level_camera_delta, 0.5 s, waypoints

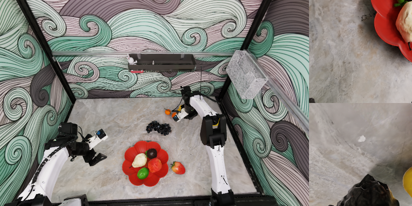R 250 824 660, 20 95 24, -48 -12 87, 53. L -252 734 362, 49 79 37, 59 1 -81, 93. Camera 886, 2 73 68, 100 -2 0

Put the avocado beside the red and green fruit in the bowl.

R481448476502500501459 L500500500500499499501
